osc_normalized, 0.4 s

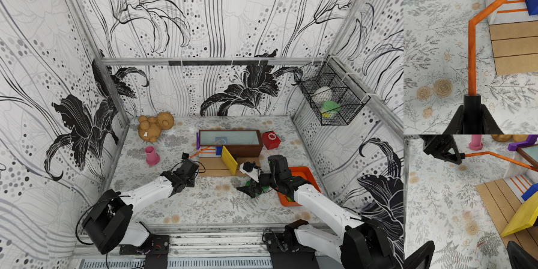R 225 -116 140, 30 77 -56, 93 -36 0, 88. L 273 139 84, 56 -8 -83, -12 -99 2, 17. Camera -146 69 908, 64 -1 -77, -2 -100 0

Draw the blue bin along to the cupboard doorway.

[0.000, 0.000, 0.000, 0.000, 0.000, 0.000, -0.99, -0.078, -0.029, 0.001, 0.003, -0.001, 0.112, 1.00]
